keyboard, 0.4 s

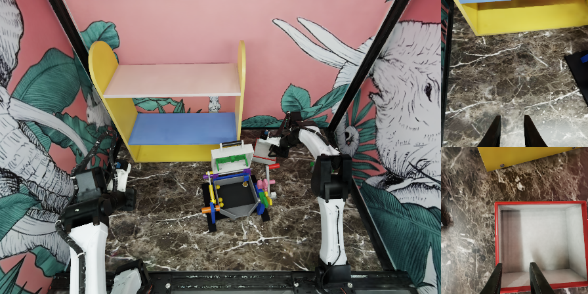R 234 808 639, -45 87 21, 30 -7 95, 28. L -301 655 348, 6 77 64, 100 0 -10, 24. Camera 878, 0 77 64, 100 0 0

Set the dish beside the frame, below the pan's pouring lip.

R> d1 w1
